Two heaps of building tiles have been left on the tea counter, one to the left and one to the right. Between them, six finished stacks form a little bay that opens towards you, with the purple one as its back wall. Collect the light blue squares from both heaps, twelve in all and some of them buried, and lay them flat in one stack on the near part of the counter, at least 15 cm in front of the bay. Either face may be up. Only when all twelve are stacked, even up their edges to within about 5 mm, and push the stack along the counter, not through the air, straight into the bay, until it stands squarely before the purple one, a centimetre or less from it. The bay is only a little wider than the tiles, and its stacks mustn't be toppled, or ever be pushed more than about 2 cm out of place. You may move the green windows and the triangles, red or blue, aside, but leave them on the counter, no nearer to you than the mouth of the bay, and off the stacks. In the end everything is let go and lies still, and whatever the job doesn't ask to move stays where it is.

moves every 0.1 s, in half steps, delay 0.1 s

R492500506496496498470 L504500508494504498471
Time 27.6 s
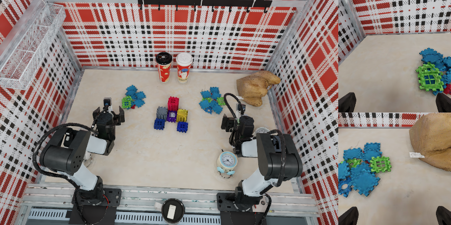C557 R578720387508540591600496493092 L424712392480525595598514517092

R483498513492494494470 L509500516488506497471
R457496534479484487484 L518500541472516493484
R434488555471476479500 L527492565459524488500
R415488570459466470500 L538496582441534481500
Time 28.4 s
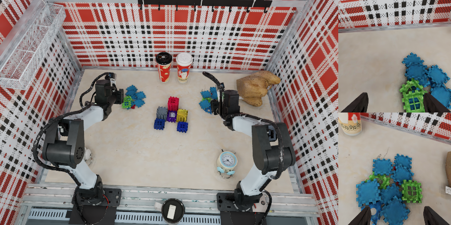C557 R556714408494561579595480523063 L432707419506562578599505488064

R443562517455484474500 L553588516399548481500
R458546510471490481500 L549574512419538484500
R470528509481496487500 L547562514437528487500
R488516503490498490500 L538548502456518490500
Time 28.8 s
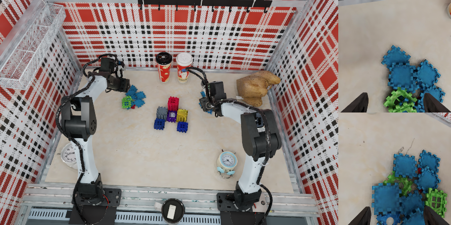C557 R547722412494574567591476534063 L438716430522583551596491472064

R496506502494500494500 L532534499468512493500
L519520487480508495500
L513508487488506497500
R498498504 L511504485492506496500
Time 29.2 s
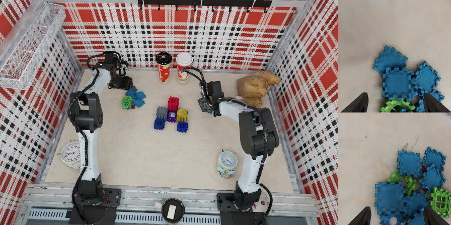C557 R547723411496576565591476535063 L440721432526589538594485471064

R498496506 L512502489494506496500
R498498504 L512500493496506496500
L510498498
R498504498 L508500500
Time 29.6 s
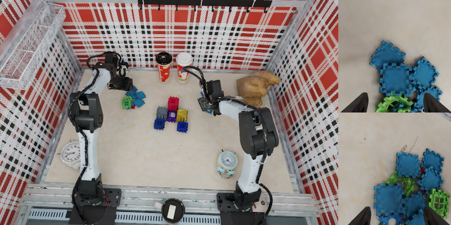C557 R547722412496576565591475534063 L440721431527589536594483470064

L506504500
L504506498
L502504498
hold
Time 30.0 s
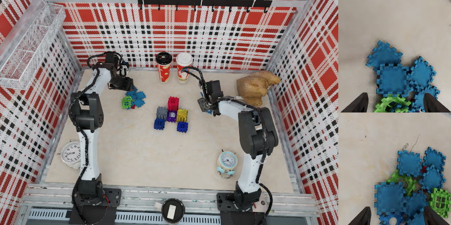C557 R546723412497577564590475535063 L442722430529590534593482468064

hold
L500496502
L498496502
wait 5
R498508504 L500508504
R496516508 L502516506498500502500
R493532514500500504500 L505534512496502502500
R489544521 L507552514494504504500
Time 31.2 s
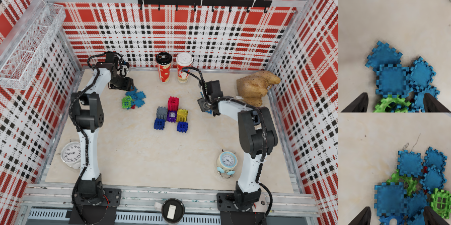C557 R546725412497577564590475535063 L442722431529589535593482468064

R489540519502498506500 L506558506492504504500
R491530516504498506500 L504552498492502504500
R493516514506498506500 L502536496
R495512512506500506500 L500526498
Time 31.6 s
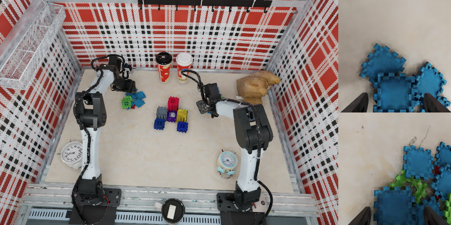C557 R546732414497578563590475535063 L443729432529590531593482467064

R496512506 L498522498
R498512502 L498522496
R498508498 L498520494
R498508498 L498520496
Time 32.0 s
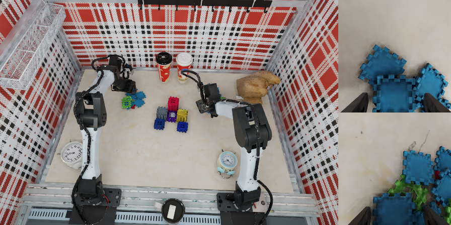C557 R545732415496576565590475535063 L443730433529590532593482467064

R500510496 L498520494
R500510496 L496516496
R500510494 L496510498
R502512494 L496504500
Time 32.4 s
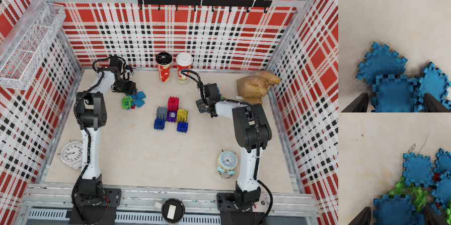C557 R545732416496575566590475535063 L443732432528591531593482467064

R502510494 L498504500
R502506496
hold
hold
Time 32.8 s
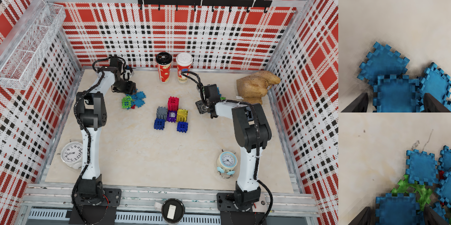C557 R545733415495576565590476536063 L443732432528591531593483467064

R500498500500500500474 L500502498500500500474
R500498500500500500474 L500500500500500500474
R500498500500500500486 L500500500500500500486
R500498500500500500489 L500500498498500500489
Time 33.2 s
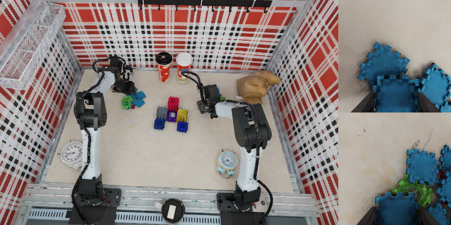C557 R545733415495576565590476535049 L443732432528591532593483467049

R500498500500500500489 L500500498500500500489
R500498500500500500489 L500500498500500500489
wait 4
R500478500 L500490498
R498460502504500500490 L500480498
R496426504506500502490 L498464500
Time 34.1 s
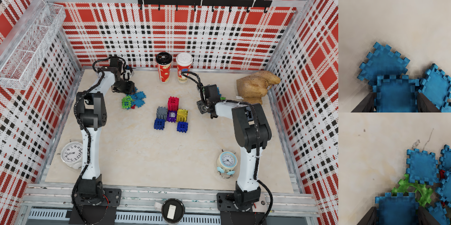C557 R545733415495576565590476535049 L443732433528591532593483467049

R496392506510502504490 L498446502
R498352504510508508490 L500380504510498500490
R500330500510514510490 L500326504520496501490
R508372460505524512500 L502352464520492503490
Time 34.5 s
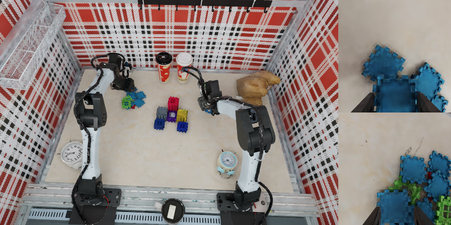C557 R545722415494575566591477533039 L443726433527591532593484467049

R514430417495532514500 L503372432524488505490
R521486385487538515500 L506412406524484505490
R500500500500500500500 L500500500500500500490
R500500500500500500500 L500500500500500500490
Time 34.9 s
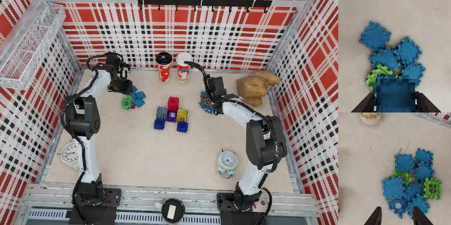C557 R545711404496576565596485522037 L444713417523591534594488469049

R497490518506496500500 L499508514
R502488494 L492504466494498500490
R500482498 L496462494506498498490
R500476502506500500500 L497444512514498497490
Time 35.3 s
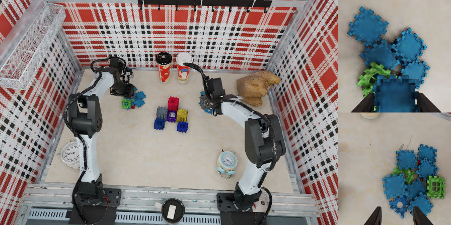C557 R545713406496576565596485523037 L444721418523593528594487469049

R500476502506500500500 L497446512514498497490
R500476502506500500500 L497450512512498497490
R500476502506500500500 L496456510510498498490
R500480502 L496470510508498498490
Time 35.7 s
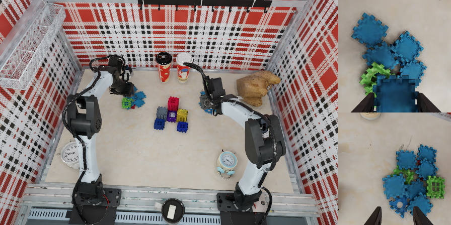C557 R545712406496575565596485523037 L444717418523592531594487468049

R502488502 L496484508
L498492506
L498496506
L500496504
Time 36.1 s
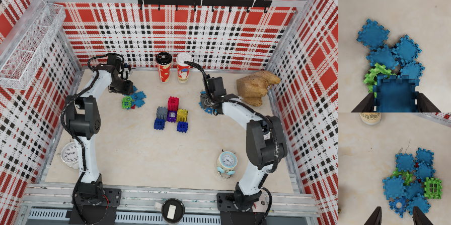C557 R545710406496574567596485523037 L444715419523591533594488468049

hold
hold
hold
R504504502500506502525 L507478488506508498490
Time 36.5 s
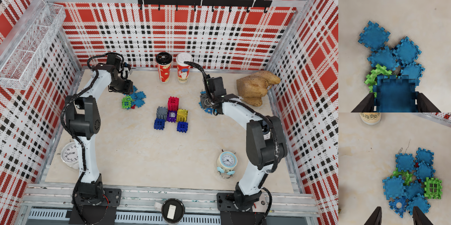C557 R545710406496574567596485523037 L444714419523591534594488469049

R508508502500512506525 L511456477512514497490
R522518499499528512514 L523466441514530497490
R534528498499544520500 L536488410514546499490
R550544496497564528500 L550520376512566499490
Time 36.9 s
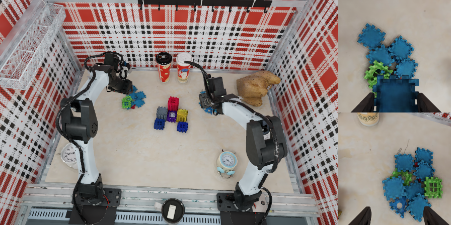C557 R546710406497574567598488518062 L445708414527589537592488463049

R564554493496578534500 L562538361512580499490
R570558495496588538500 L573542351514590499490
R572566495494592540500 L577536348518592497490
R566572491494586538500 L575532348518592495490
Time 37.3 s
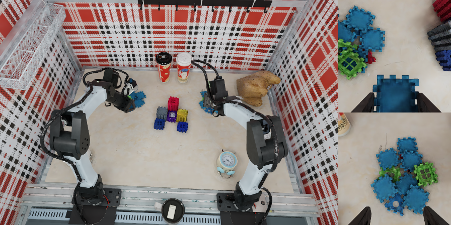C557 R554713406508575566599504484062 L451713390538588528574489434049

R560570489494580534500 L573534347516590495490
R547556488493562526500 L571536345516588495490
R537548486493548518500 L569538339514586495490
R525538487492532510500 L565534335512582495490
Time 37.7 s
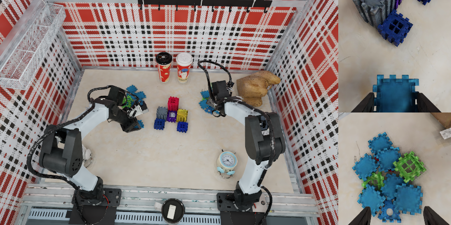C557 R561719406516577562586520453062 L461717366549586516540495408049

R518532489492520504500 L563530337512580495490
R514530489492512500500 L553530353510566496490
R514530489492510498500 L546532366506556496490
R514530491492508496500 L535538386502538498490
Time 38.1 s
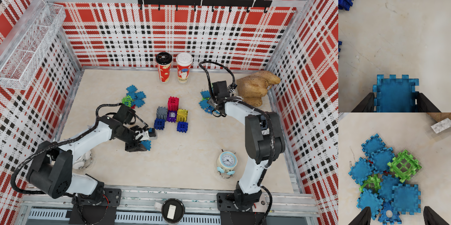C557 R562720405518578561581524446062 L471719342554584503503502400049

R514530489490508496500 L531540398500526498490
R512526491492506496500 L522538421498514500490
R508516494494504498500 L515534443498506502490
R504502498 L507526472
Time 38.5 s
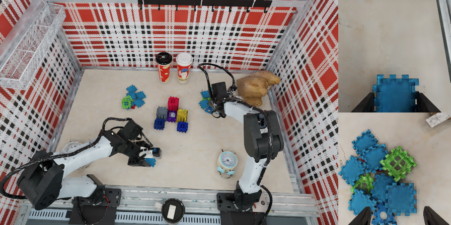C557 R563724404520580557580521443062 L476723326556583495486504401049

L499524486
L494522492
L492522490496500506490
R500496502 L489522488496500506490
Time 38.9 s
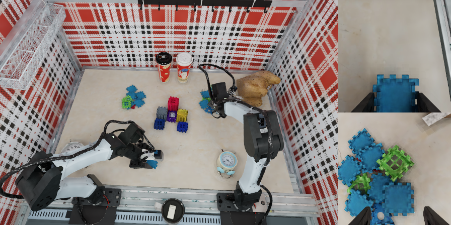C557 R563724403521580556579520442062 L478723325557582497487505401049

R500496502 L489522488496500506490
R500496502 L491520488496500506490
R498496502 L496514492
R498496502 L498508496
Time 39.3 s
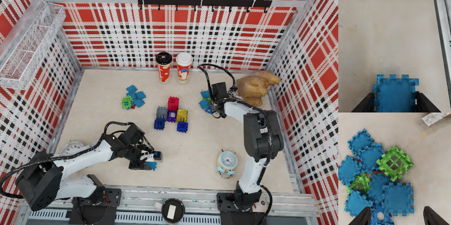C557 R564724403521580556579520442062 L477725324555583496487504401049

R498496502 L498506498
R498498502 L498504498
L500504498
hold
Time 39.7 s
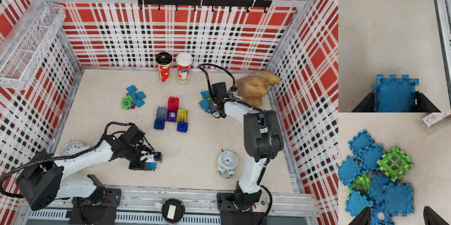C557 R564724404521580556579520442062 L476725324555584496487503401049

hold
hold
hold
R498512506 L512502501
R498524510498500504500 L526502503
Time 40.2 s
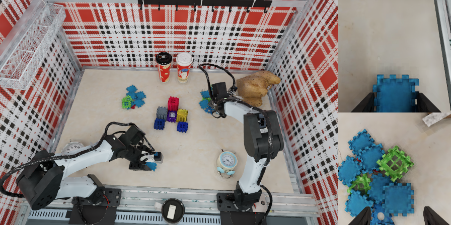C557 R564724404521580556579520442062 L477726324555584495487503401049

R499536514496500504500 L556506507502500502490
R499546516494500506500 L585502516
R497542512496498506500 L583508524508498498490
R492536508 L570514533510494494490
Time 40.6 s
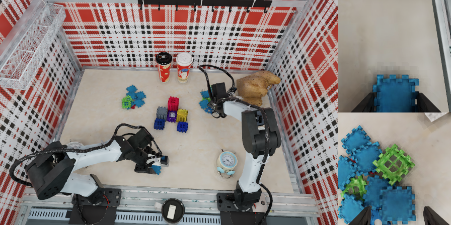C557 R564729405521581554579519441062 L483730321550586491484499401049

R492520506 L541516530508492494490
R492514504 L527514525508494494490
R494514500 L519504521506496494490
R496516498 L513498513506498494490
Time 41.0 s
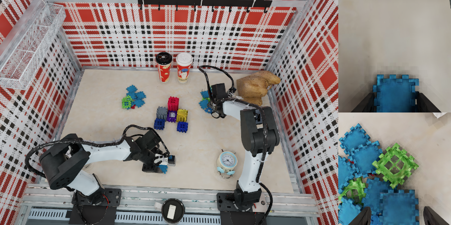C557 R564730406520581555579520442062 L489734324551586494486502401049

R496516496 L506498508504498496517
R496516496 L504498506502498498517
R496516494 L502498506502498498513
R498514494 L502496506
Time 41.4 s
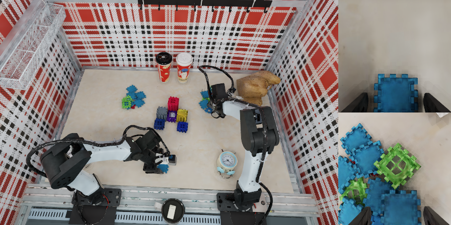C557 R563731407519581555579521442062 L490734325552585496487503401064

R500510494 L502498504
R500506494
R500504496
hold
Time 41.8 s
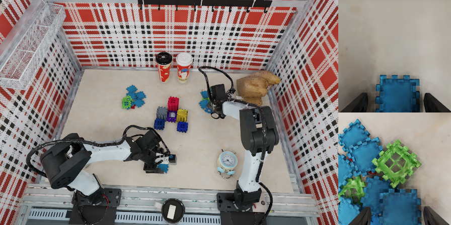C557 R563732406518582555579521442062 L490734325553585496487504401064

L500486500
L500474500
L493452512
L489432529
R500500500500500500474 L477422569
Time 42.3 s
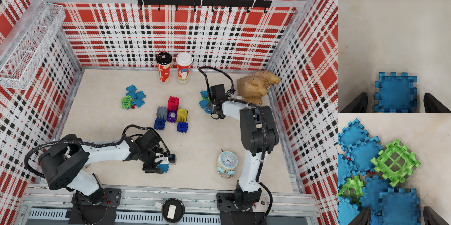C557 R563732406518582555579521442062 L489732326552585496487503401064

R500500500500500500474 L460428600500500500500
R500500500500500500486 L447436617496494504500
L445442615492490506500
L449444610490484508500
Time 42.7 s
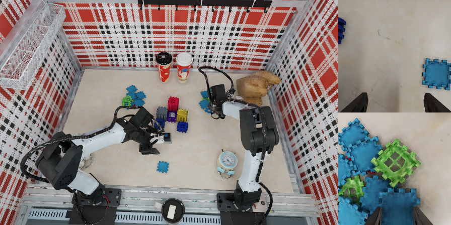C557 R563732406518582555579521442037 L484720346553585505497508400064

L451438612490476508500
R502480500502500500500 L451440616490472508500
R502460502504500500500 L449448620490466510500
R502424502508500500500 L444464627491462512500
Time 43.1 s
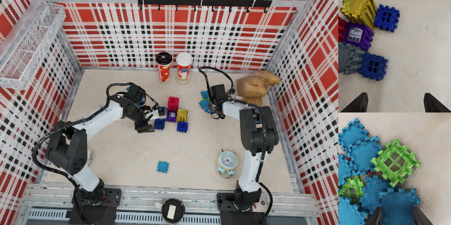C557 R563732406518582555579521442037 L477709369550586514513508401064

R502388506510498500500 L442476631491460512500
R498352498512490495500 L440498635491458512500
R492334490510482494500 L440514637491458512500
R482380449503464484500 L442534633490460510500
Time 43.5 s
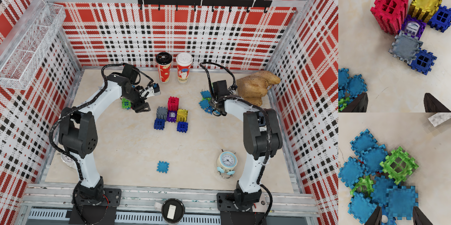C557 R563721406518580557579522443037 L470705394542588523533509406064

R472434413495452476500 L444544631490462510500
R470494407487452475500 L451550610492470508500
R470524423481458477500 L458550592494476506500
R482516461487472485500 L465554570494484504500
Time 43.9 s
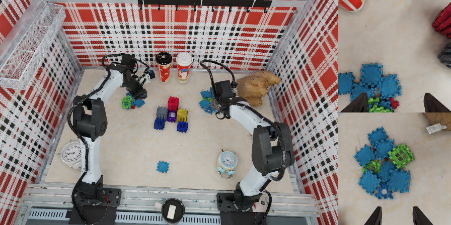C557 R560712395514580558590514458037 L463712416534589529549509413064

R491500482494482490500 L469556563494490502500
R494486494500490496500 L474548549494494502500
R494484496502492498500 L478540537494496502500
R494484496502494498500 L485522515
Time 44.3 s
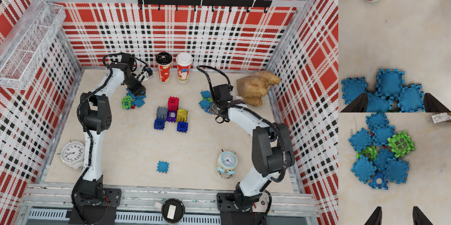C557 R559715392514582556593508464037 L459721426531590530554509416064

R494484496502494498500 L490508504
R494484496 L492502498
R496484496 L494502500
R498488498 L494502500
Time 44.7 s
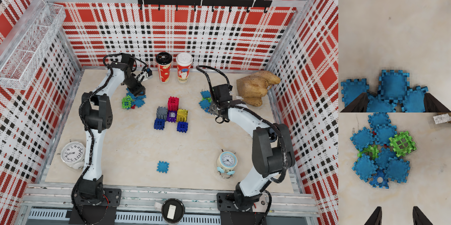C557 R559714392513582556594508467037 L458722427531591529554508416064

R500494500 L494504500
L494508498
L494510496
L498504498
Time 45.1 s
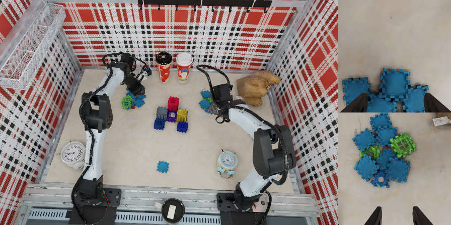C557 R559713391513581557594508467037 L457723427531591528555507417064

hold
hold
hold
R501502516500496500526 L502506502504500496500
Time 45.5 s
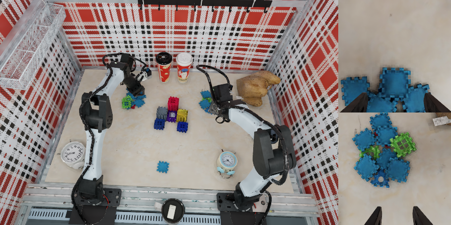C557 R559713391513581556594508467037 L457723427530591528555507416064

R501504530500494500526 L502512504508500492500
R507512570500484496514 L504534508509502484500
R511522604498476494500 L507538516515504473500
R518536639496464490500 L509514526521504473500
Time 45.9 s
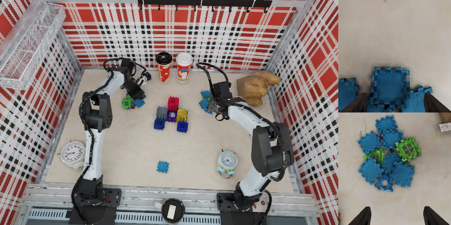C557 R558713397511582557596507472062 L456731425532591525555504416064

R517542657497456488500 L513496527523504477500
R511544652497454488500 L511500518515502485500
R508550632498456490500 L511502512512502491500
R507552606496466492500 L506502506508500496500
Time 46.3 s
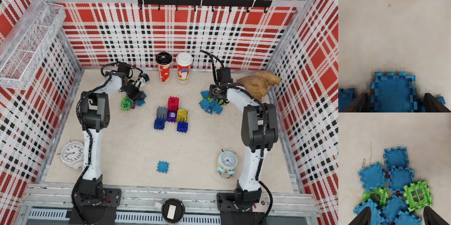C557 R561719422505581558599502489062 L457734428541586531554504416064

R508554590494476494500
R509548566494484496500
R508544548494490498500 L502494498
R509536520492494500500 L502492500
